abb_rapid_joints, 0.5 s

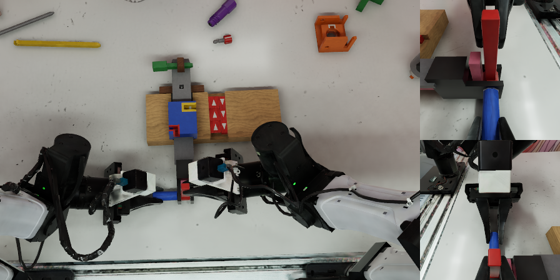R joints 42 86 22 30 -45 -25, 162 -1 82, -3 91 -40, 100 2 -1, 10. L joints -30 94 11 38 51 38, 160 63 23, 1 -90 -44, -100 -2 1, 15. Camera 0 0 854, 31 -5 -95, -3 -100 4
T_ROB_R: MoveAbsJ [42.3,86.5,22.1,29.7,-44.8,-24.6], vmax, fine, tool0;
T_ROB_R: g_MoveTo 10.3;
T_ROB_L: MoveAbsJ [-29.6,94.3,11.4,38.0,51.0,37.5], vmax, fine, tool0;
T_ROB_L: g_MoveTo 15.4;

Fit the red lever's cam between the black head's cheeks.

T_ROB_R: MoveAbsJ [42.3,86.4,22.0,30.5,-44.9,-24.6], vmax, fine, tool0;
T_ROB_R: g_MoveTo 0.0;
T_ROB_L: MoveAbsJ [-29.9,93.9,11.7,37.7,51.1,37.2], vmax, fine, tool0;
T_ROB_L: g_MoveTo 32.1;
